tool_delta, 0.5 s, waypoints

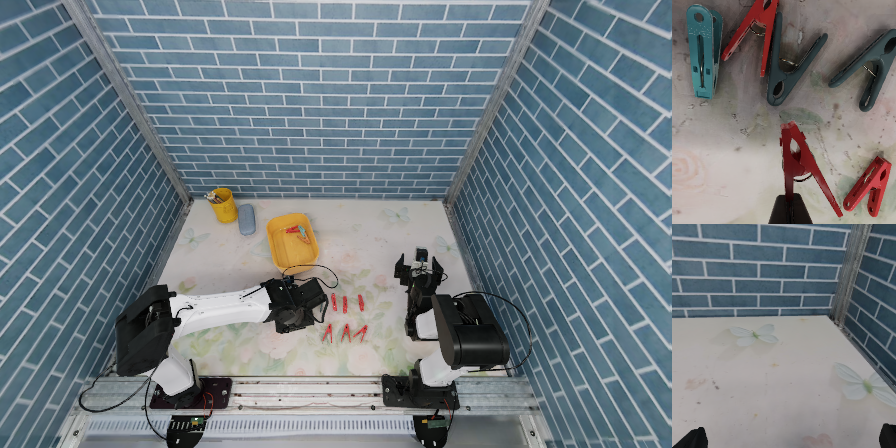R 275 751 485, 22 13 97, 97 -11 -20, 92. L -97 813 304, 8 97 21, 98 -12 18, 2. Camera 879, 1 77 64, 100 -1 0

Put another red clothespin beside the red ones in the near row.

R500500500 L455505528490497505498
